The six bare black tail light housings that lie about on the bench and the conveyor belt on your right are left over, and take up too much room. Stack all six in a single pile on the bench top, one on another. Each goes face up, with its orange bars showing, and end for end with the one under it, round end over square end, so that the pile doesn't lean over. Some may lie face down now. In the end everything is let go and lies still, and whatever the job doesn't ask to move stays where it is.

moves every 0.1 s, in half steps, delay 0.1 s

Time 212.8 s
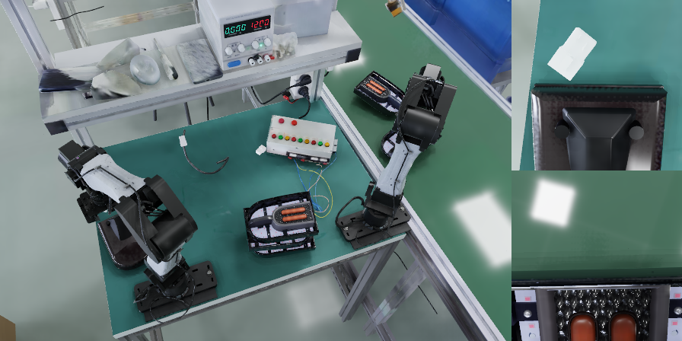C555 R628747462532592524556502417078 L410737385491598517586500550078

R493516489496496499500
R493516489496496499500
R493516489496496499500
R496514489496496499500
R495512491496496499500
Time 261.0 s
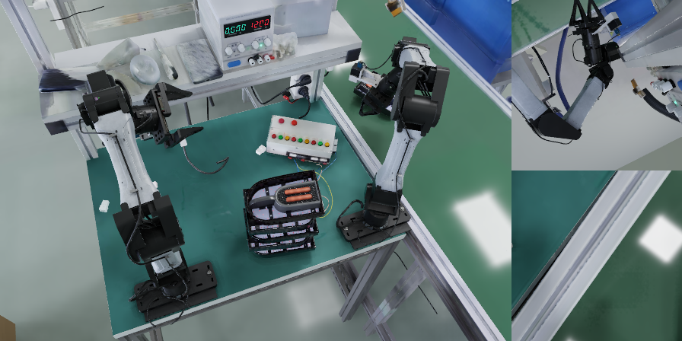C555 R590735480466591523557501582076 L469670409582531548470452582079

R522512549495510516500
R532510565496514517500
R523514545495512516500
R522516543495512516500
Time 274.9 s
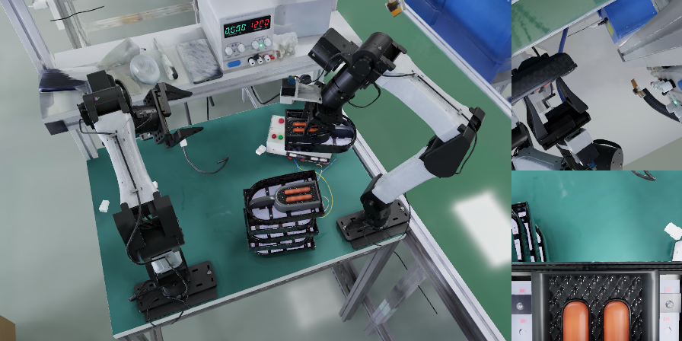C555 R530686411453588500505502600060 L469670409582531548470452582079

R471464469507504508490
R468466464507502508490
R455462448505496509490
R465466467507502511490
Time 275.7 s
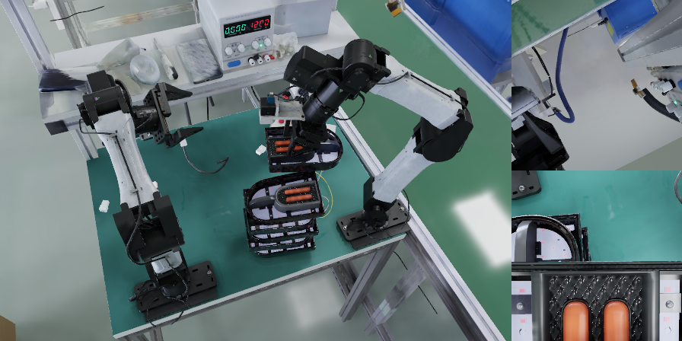C555 R519681392454589494494504600060 L469670409582531548470452582079

R457468468506504515490
R457470465507504516490
R454468455507502516490
R456470459505502517490
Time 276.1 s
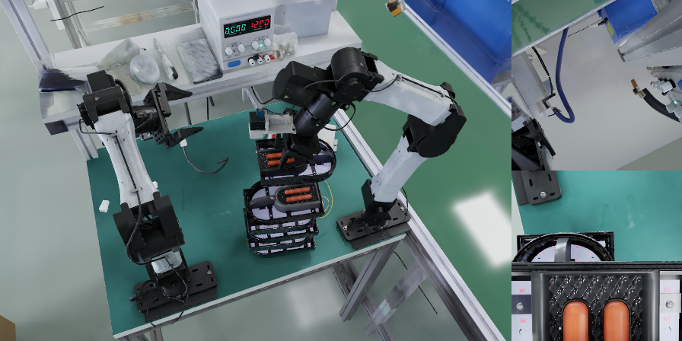C555 R514681383456589492490503599060 L469670409582531548470452582079

R463480475505506517490
R470488489506506518490
R475494493507506516490
R477498497506506515490
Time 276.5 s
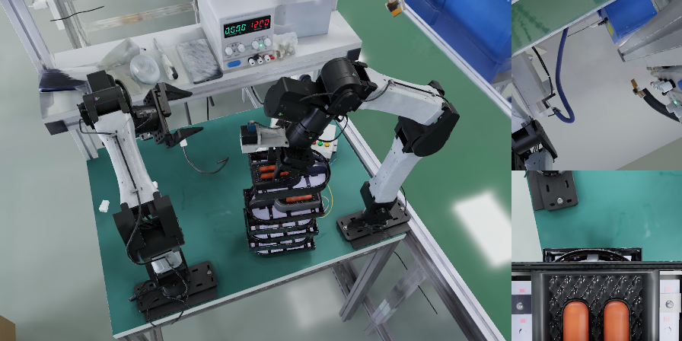C555 R510682376457590492488503599060 L469670409582531548470452582079

R478494498506504515490
R477492500505504517490
R478490498505504517490
R480490496505504517490
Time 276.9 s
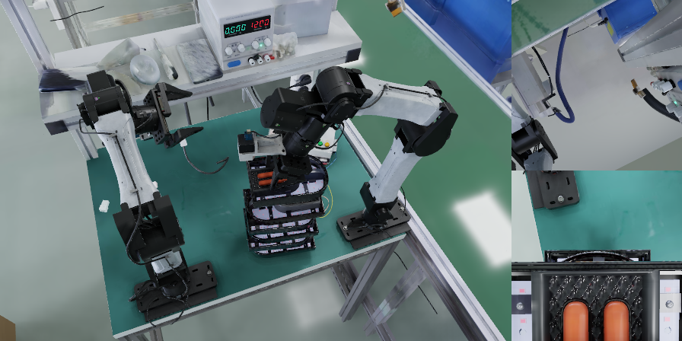C555 R510685374458590492488503599060 L469670409582531548470452582079

R481488498505502517490
R482486503505502517490
R484482507505504517490
R484478507505504517490
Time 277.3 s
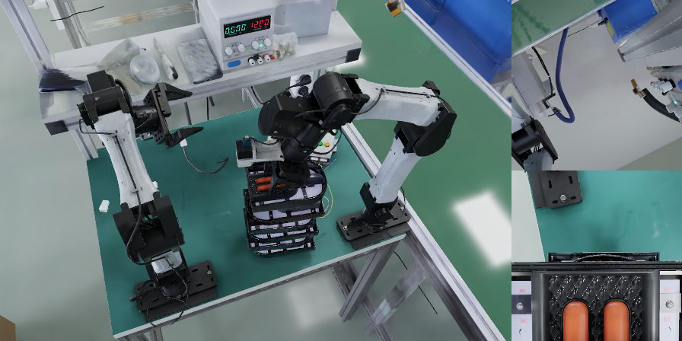C555 R509687373458590492487503599060 L469670409582531548470452582079

R485476509505504517490
R485476509505504517490
R485476509505504517490
R485476509505502517490
R487476507505502517490
R487476507505502517490
R487476507505502517490
R487476507505502517490
R487476507505502517490
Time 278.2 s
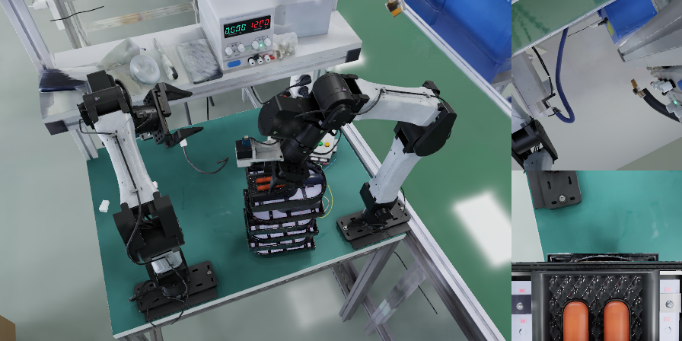C555 R509687373458590493488502599060 L469670409582531548470452582079

R488478508503502515490
R492480507503502513490
R498486506501502508490
R500490503
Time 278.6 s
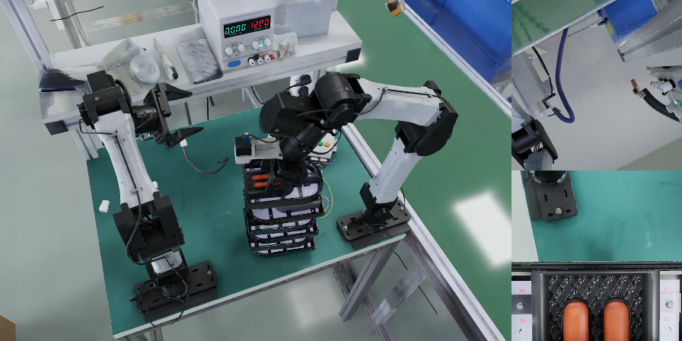C555 R507685373453588494489500599060 L469670409582531548470452582079

R500492503
R500492503
R502492501
R502494501
R502494501
R500494503
R502494501
R502494501
R502494501
R502494501
R502504501
R502512501502500504490
R502518501
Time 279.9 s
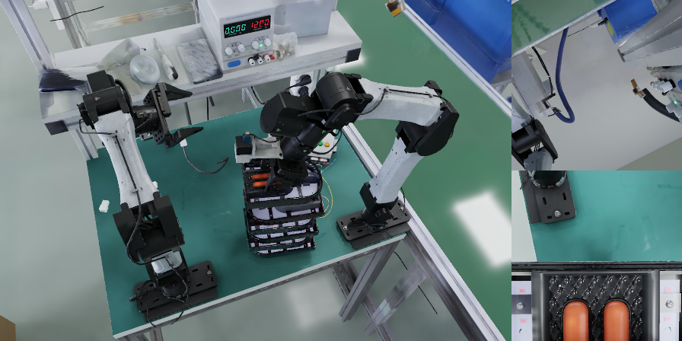C555 R507685373452588495489500599060 L469670409582531548470452582079

R500518500502500504490
R496510499501502506490
R496510499
R494508501
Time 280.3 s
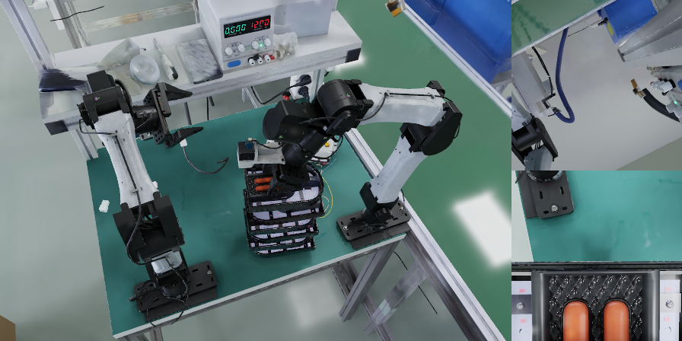C555 R508689373452588496489499599060 L469670409582531548470452582079

R496512502
R496508502
R496502502
R494498501
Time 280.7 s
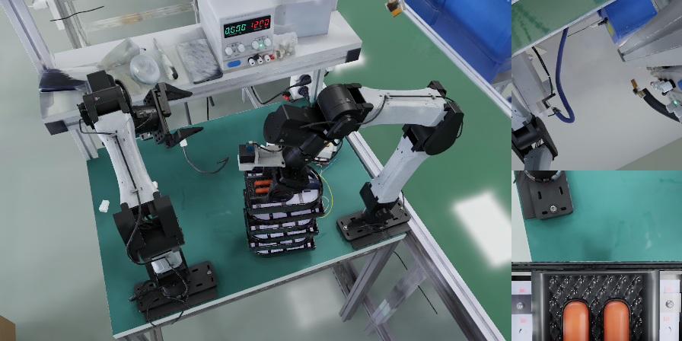C555 R508691373451587496489499599060 L469670409582531548470452582079

R496496502
hold
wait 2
R499504502
R499512502
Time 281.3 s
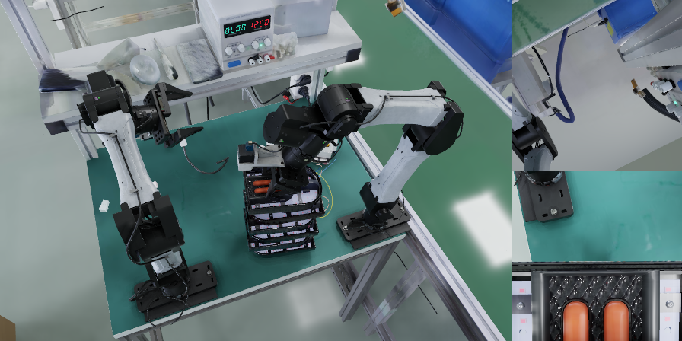C555 R508691373451587496489499599060 L469670409582531548470452582079

R499510502502500501519
R499506502502500501519
R497500500500500503517
R502504501
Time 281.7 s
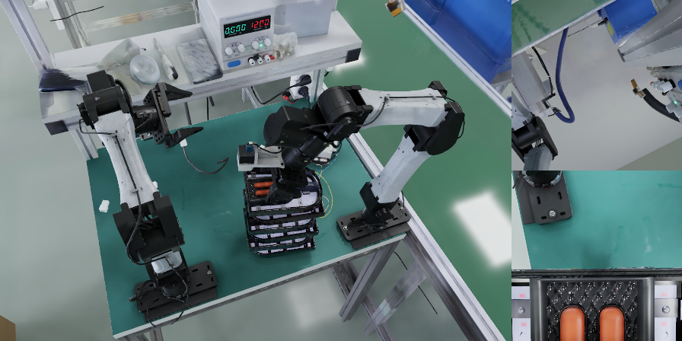C555 R507691373449586496490498599078 L469670409582531548470452582079

R504510501
R506514502502500491500
R506482502502500491500
R504448501502500491500
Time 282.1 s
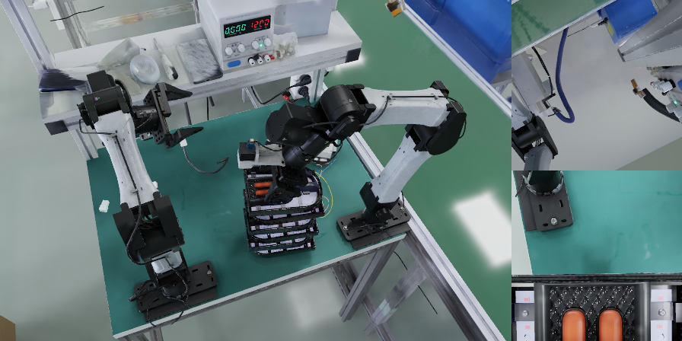C555 R507690373447585496490499599078 L469670409582531548470452582079

R514424521502508491500
R527428545502516488500
R550472572501526480500
R559504586500532474500
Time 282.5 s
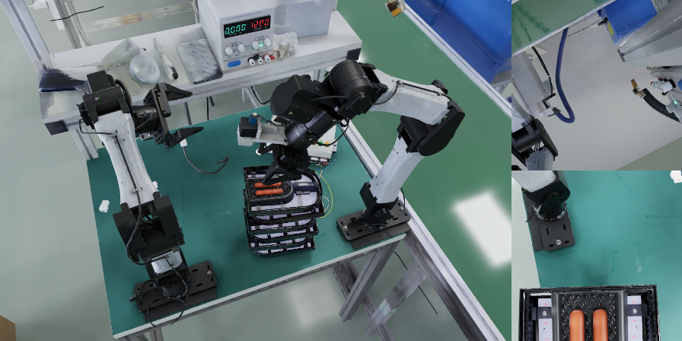C555 R506674376441581496494500600078 L469670409582531548470452582079

R560526582499532473500
R562524579498532477500
R563518574495534483500
R559518566494530485500
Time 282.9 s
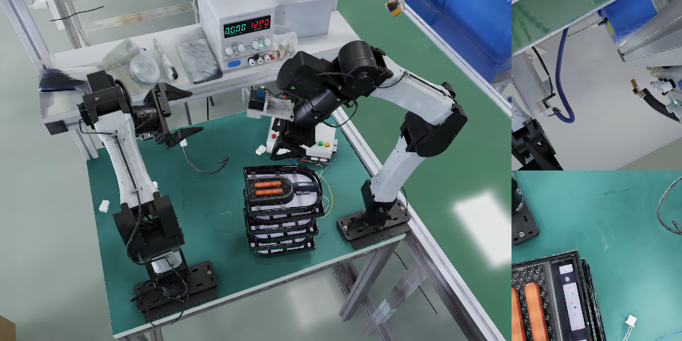C555 R512673390446584507513500599078 L469670409582531548470452582079

R557522567494532485500
R553522568493534487500
R544524557493528487500
R544520557490530490500
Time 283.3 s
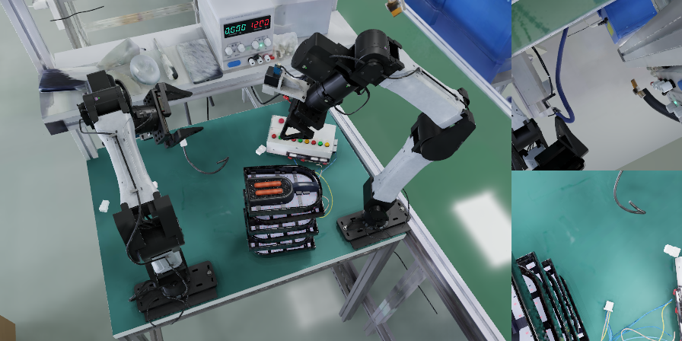C555 R521672405449584518535501594078 L469670409582531548470452582079

R547520559492532491500
R542520550492528491500
R544520551491528492500
R546520555489530494500
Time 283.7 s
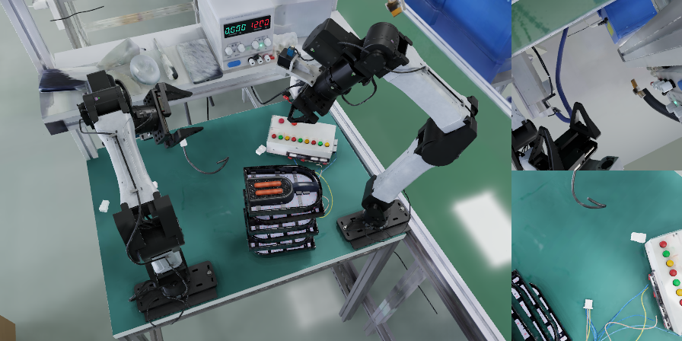C555 R526672414451584526550502587078 L469670409582531548470452582079

R539522547491526492500
R539520550492526494500
R537518553491526495500
R532518549493524497500
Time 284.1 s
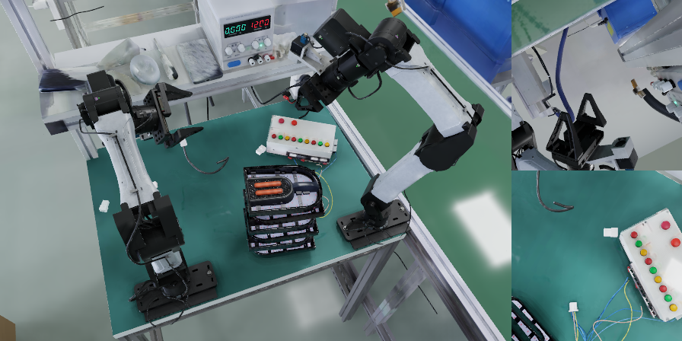C555 R533673424456584533565504576078 L469670409582531548470452582079

R532512552494524501500
R525510549496522502500
R527506553497522503500
R513508531496512502500
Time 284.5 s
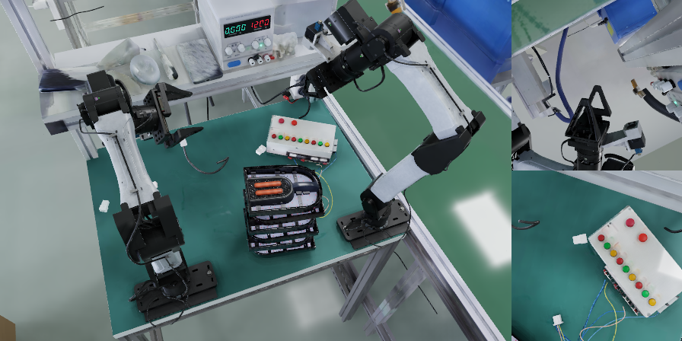C555 R539673433461583540578506562078 L469670409582531548470452582079

R511510524494508501500
R510512523494506501500
R511512524494508501500
R508514525494506498500
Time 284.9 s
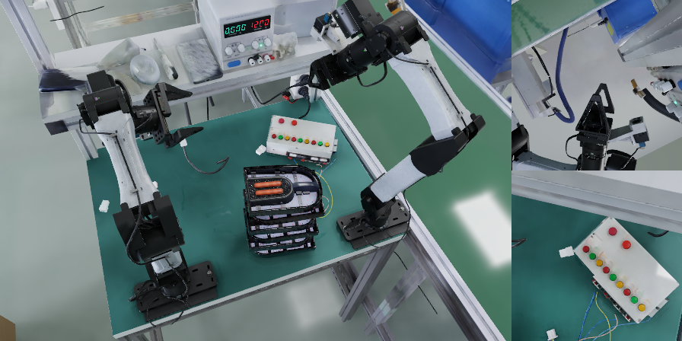C555 R543672439463581545583508555078 L469670409582531548470452582079

R503514518494504498500
R503514518494502498500
R503516518494502498500
R503516518494502498500
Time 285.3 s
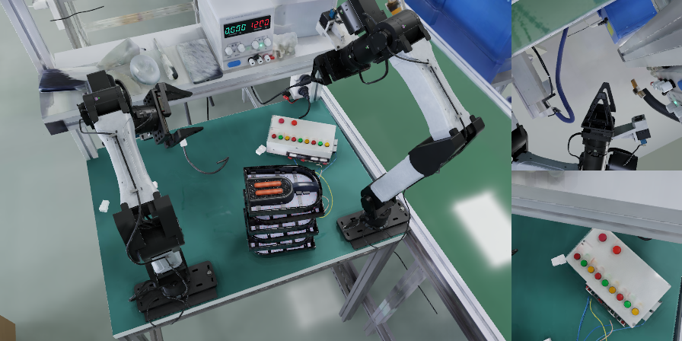C555 R545671441464580548586508551078 L469670409582531548470452582079

R500516518491502498500
R497518513493500497500
R495518509493498497500
R493516505493496497500
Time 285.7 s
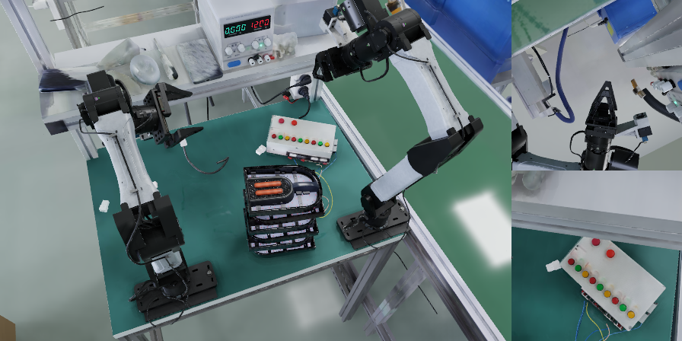C555 R546671444465580549587509548078 L469670409582531548470452582079

R495518503493496497500
R496518502491496495500
R496518502491496495500
R496518502491496495500
R496518502491496495500
R496518502491496495500
R496516499493496497500
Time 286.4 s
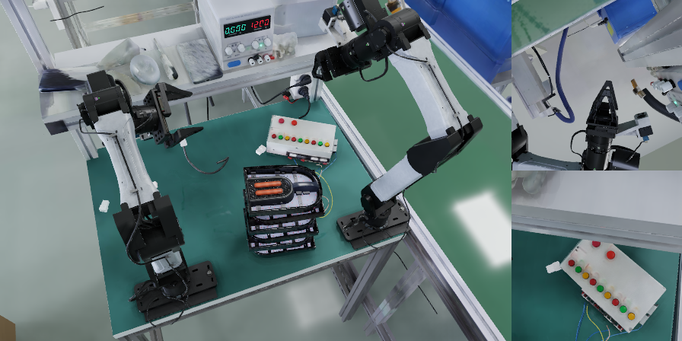C555 R545671444465580549587509548078 L469670409582531548470452582079

R498512496494496498500
R502506494
R502506494
R502506494
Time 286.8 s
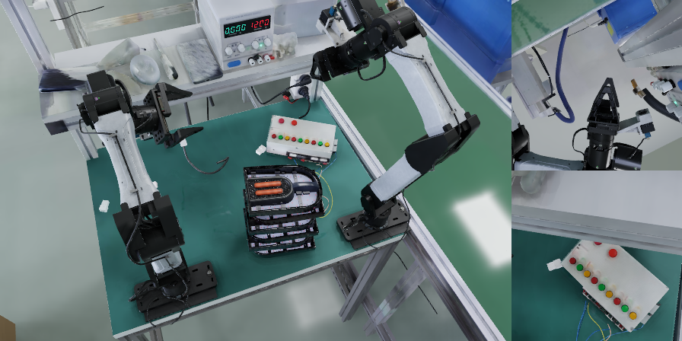C555 R545672445465581547587509549078 L469670409582531548470452582079

R502506494
R502506494
R502506494
R502506494
R502506494
R502506494
R501504496
R501504496
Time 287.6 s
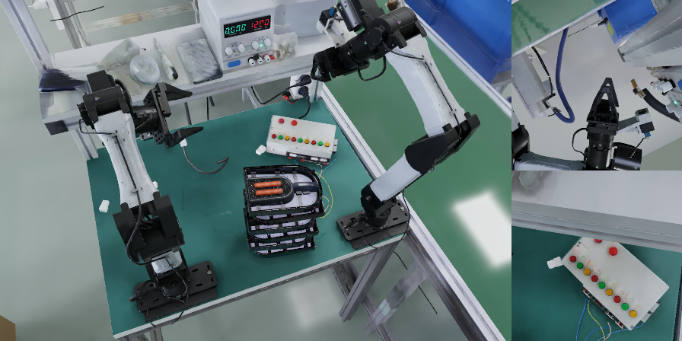C555 R545673444465581546587509549078 L469670409582531548470452582079

R501502498
hold
hold
hold
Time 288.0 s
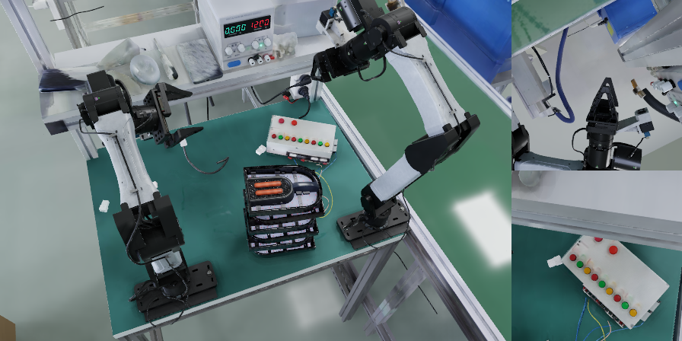C555 R545673444465582546587509549078 L469670409582531548470452582079

hold
hold
hold
hold
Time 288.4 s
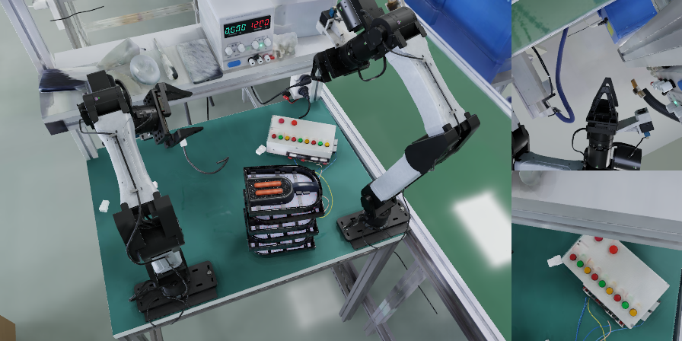C555 R545673444465582546586509549078 L469670409582531548470452582079

hold
hold
hold
hold
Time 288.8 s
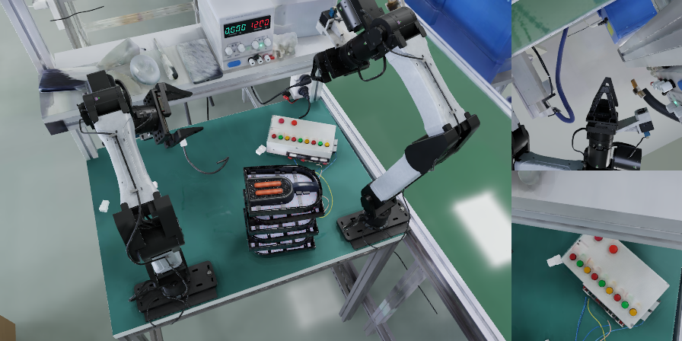C555 R545673444465582546587509549078 L469670409582531548470452582079

done
